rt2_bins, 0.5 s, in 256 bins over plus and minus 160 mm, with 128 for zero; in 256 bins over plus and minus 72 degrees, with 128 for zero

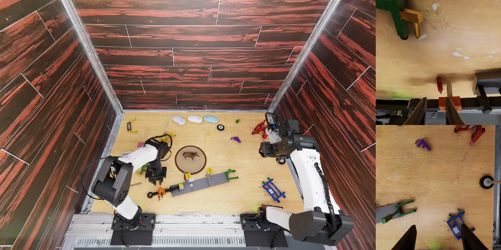R 263 -329 233, 38 0 -92, 0 -100 0, 59. L 170 210 60, -32 1 -95, 3 -100 -2, 22. Camera -114 51 911, 62 0 -78, 0 -100 0

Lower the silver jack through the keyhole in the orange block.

0 128 128 128 128 128 128 95 127 129 127 128 129 128 197
